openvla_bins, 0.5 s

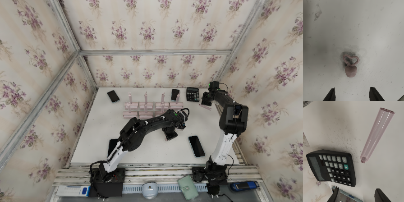R 425 0 1016, 2 18 98, -23 96 -17, 45. L 115 242 852, -1 64 77, 37 71 -59, 43. Camera 875, 1 -63 -77

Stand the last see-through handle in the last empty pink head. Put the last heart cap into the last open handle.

142 128 136 106 135 155 123 128 128 128 128 128 128 118
